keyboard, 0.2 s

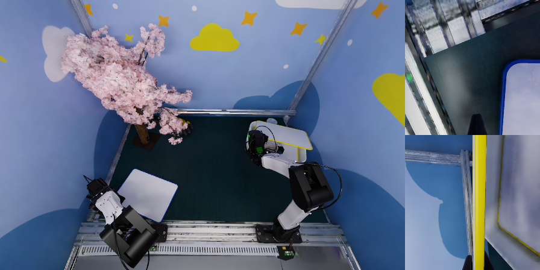R 356 720 580, 55 31 78, -10 95 -31, 7. L -417 855 225, -30 95 6, 35 5 94, 0. Camera 888, 1 78 63, 100 -1 0

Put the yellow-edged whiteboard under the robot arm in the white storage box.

R> a4 f15 w2 x7
